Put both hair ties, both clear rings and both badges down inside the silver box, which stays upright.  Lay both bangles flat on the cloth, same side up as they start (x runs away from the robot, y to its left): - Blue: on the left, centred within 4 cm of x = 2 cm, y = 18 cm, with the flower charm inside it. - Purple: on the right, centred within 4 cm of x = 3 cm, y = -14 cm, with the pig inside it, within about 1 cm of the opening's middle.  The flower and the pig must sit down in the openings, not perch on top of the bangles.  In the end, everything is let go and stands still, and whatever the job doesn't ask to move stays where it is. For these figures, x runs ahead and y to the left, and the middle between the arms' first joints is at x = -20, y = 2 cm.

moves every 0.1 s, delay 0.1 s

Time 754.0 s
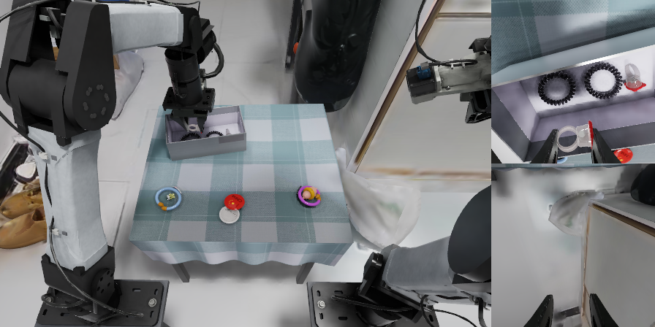C553 R586578337516595528505471596036 L471628374500600497600500493032

L494519506
L492520502
L492517502
L493513503
L493512503
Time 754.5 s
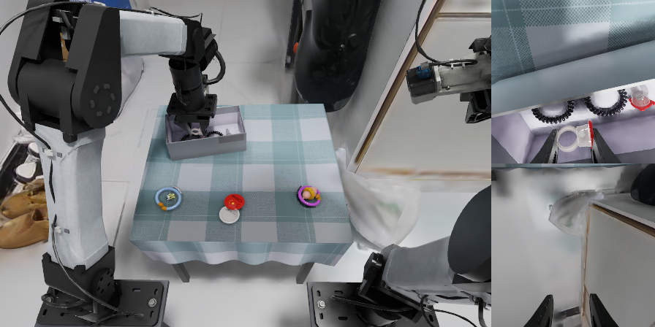C553 R586578337516595528505471596036 L472634376501600499600499493032

L493512503
L493512502
L492512502
L492509502
L492506502
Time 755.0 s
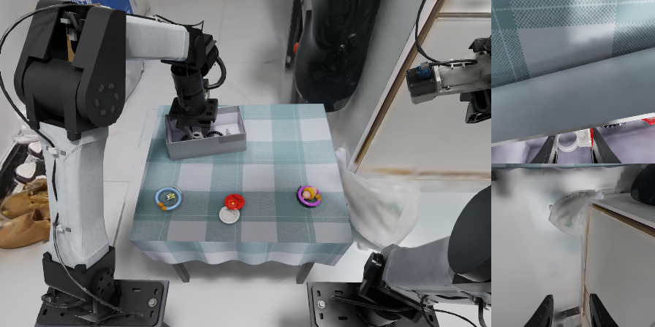C553 R586578337516595528505471596036 L472638376501600499600499493032

L492504502
L492503502
L492503502
L492503502
L492503502
L492503502
L493502502
L496502501
